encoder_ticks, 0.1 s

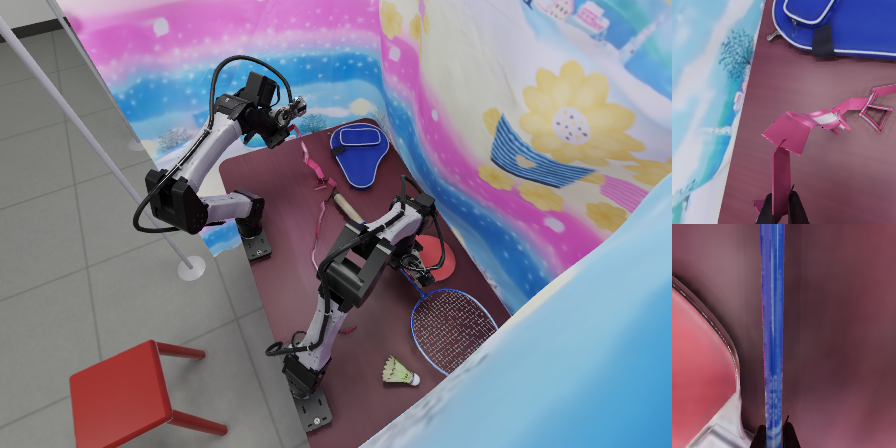R joints 29 121 90 -62 5 108, 342 -52 43, 0 -8 -100, -98 -21 2, 7. L joints 41 48 53 -58 1 35, 173 378 217, 47 39 -79, 20 -92 -33, 6. Camera 17 -389 956, 20 49 -85, 92 -39 0
2379,3420,3066,1343,2101,3272,7,2513,2591,2651,1385,2064,2444,6

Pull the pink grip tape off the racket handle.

2364,3418,3019,1399,2049,3271,0,2597,2633,2828,1260,2047,2709,4
